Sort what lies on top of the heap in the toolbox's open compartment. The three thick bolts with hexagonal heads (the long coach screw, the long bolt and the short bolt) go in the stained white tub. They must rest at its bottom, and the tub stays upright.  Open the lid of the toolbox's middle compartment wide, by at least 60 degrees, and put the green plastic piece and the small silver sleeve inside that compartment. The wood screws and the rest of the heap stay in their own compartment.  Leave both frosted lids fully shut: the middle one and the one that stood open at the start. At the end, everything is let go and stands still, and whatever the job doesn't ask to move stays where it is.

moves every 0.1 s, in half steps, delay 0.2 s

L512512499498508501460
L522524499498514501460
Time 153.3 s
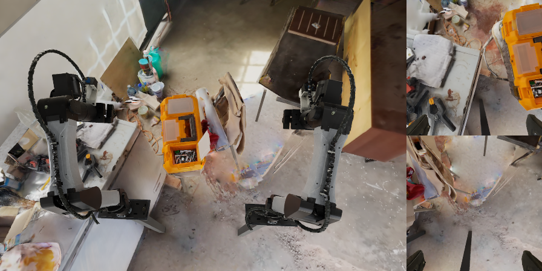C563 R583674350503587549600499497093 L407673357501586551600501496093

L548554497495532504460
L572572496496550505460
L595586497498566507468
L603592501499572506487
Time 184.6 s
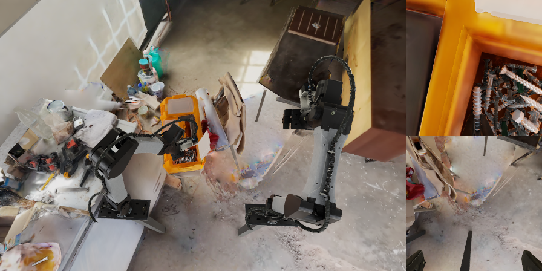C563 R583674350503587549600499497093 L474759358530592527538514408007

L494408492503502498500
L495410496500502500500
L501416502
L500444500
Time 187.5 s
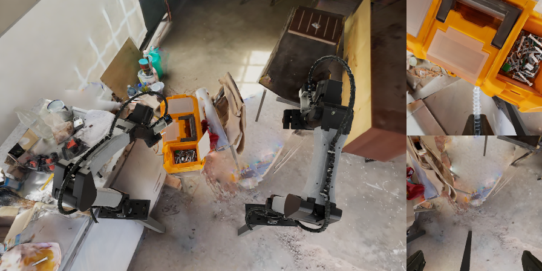C563 R583674350503587549600499497093 L443720361523590537564515425007

L336472457486426498500
L342478448488426497500
L351486437488424497500
L357490429489424496500
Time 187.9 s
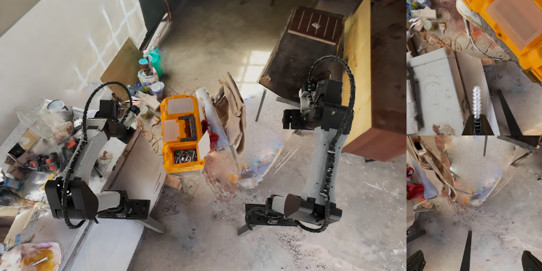C563 R583674350503587549600499497093 L415713358508591541589512456007

L369494421491424494500
L372494416494424495500
L384498407494424495500
L391500404494426495500
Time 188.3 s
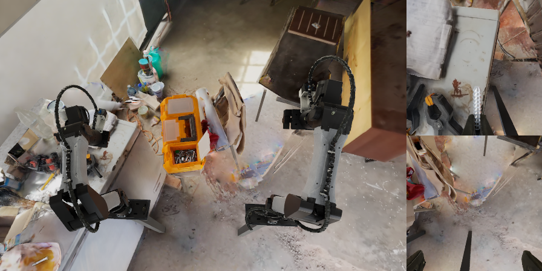C563 R583674350503587549600499497093 L390711347493592539600508497007

L401504397495426494500
L406506393495426494500
L415506389495424494500
L422508386497424492500
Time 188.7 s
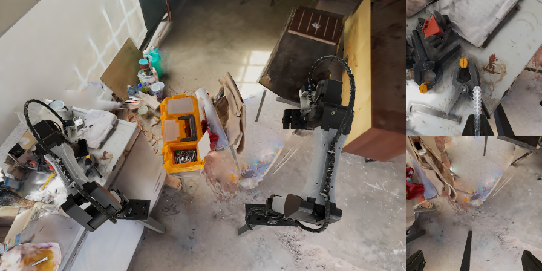C563 R583674350503587549600499497093 L372710331480592532592506538007

L429508381497424492500
L432506376498424494500
L442506371498424494500
L446510368498424491500
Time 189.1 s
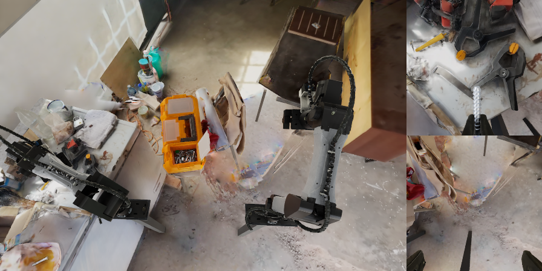C563 R583674350503587549600499497093 L359710312471593523568504573007

L456510361498424491500
L461510354500424493500
L475506349500424493500
L483504346500424493500
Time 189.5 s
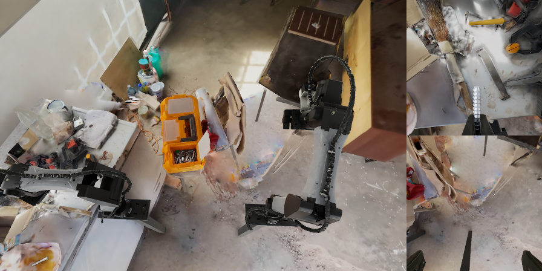C563 R583674350503587549600499497093 L351710289467594510532501595007

L496500344501424494500
L508500340501424494500
L520502346501426494500
L522506352502428493500
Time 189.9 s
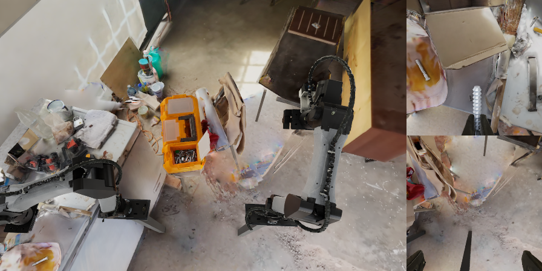C563 R583674350503587549600499497093 L349709264466594498491499600007

L515520379502440493500
L506532401502452493500
L491554427501470494500
L478570437498484497500
